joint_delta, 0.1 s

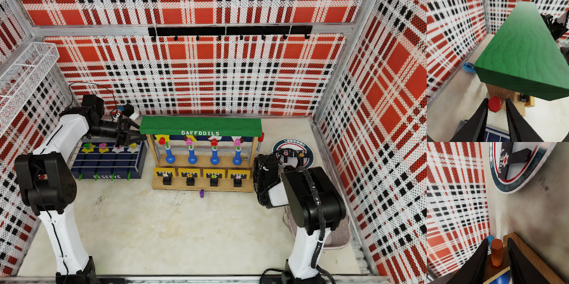R joints 11 106 35 45 12 95, 445 -254 69, 90 -4 -43, -43 3 -90, 32. L joints 4 120 106 -59 60 69, 460 186 212, 20 -86 -48, -97 -24 2, 30. Camera -130 -72 877, 64 1 -77, 0 -100 -1

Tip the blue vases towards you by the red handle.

R501500498501500501493 L500500500500500500499
